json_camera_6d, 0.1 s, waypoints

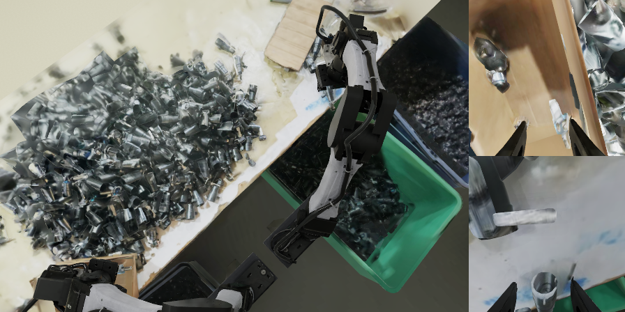R 280 -206 1036, 0 22 98, 98 -17 4, 51. L -329 307 882, -21 17 96, 19 -96 21, 42. Camera 993, 0 -21 -98
{"right": {"position": [0.280, -0.206, 1.036], "rotation": [-0.177, -0.960, 0.218, 0.984, -0.172, 0.041], "gripper": 0.051}, "left": {"position": [-0.329, 0.307, 0.882], "rotation": [-0.958, -0.231, -0.169, 0.193, -0.958, 0.211], "gripper": 0.042}}

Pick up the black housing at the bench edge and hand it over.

{"right": {"position": [0.280, -0.205, 1.039], "rotation": [-0.187, -0.958, 0.216, 0.982, -0.182, 0.045], "gripper": 0.051}, "left": {"position": [-0.328, 0.306, 0.882], "rotation": [-0.959, -0.229, -0.169, 0.192, -0.959, 0.210], "gripper": 0.042}}
